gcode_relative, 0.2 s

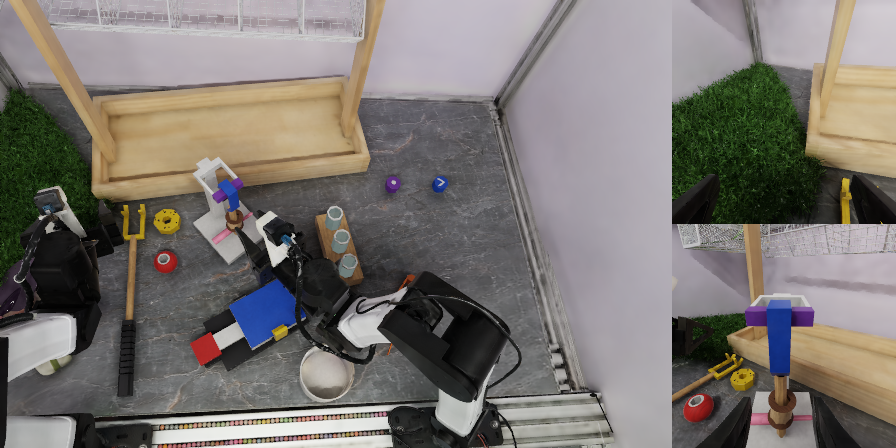R 343 40 143, 77 64 -1, 64 -77 1, 45. L 383 356 106, 89 33 -31, 33 -94 -5, 90. Camera 5 -6 865, 42 -13 -90, -6 -99 11

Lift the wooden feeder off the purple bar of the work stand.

T1 G91 G1 X-0.3 Y-0.2 Z0.0 A0.0 B0.0 C0.0 S44.5
